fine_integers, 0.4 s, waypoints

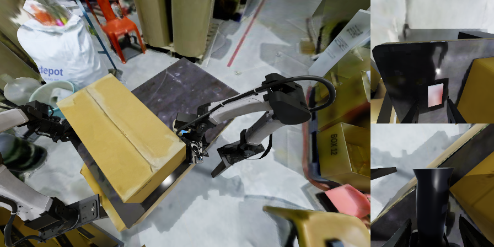R 96 -156 36, -15 24 -96, 23 95 21, 61. L 379 376 20, 4 -28 -96, 42 -87 27, 33. Camera -109 -49 700, 46 -17 -87, -35 -94 0
9550,-15585,3571,-3226,-29301,-3397,6132,37930,37579,1962,27873,6260,-321,3316

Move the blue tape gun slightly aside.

9447,-15486,3045,-3535,-29236,-3205,1819,29757,40382,9251,25564,8095,-419,3356
